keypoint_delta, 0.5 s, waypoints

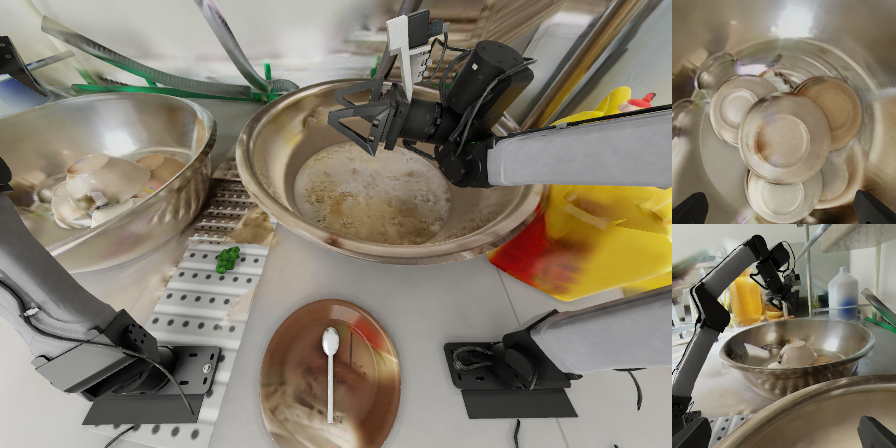R 7 147 332, -99 -13 11, 9 11 99, 91. L -580 159 398, -29 87 39, 82 1 57, 92. Camera 462, 0 80 60, 100 -1 0

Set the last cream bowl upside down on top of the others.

done
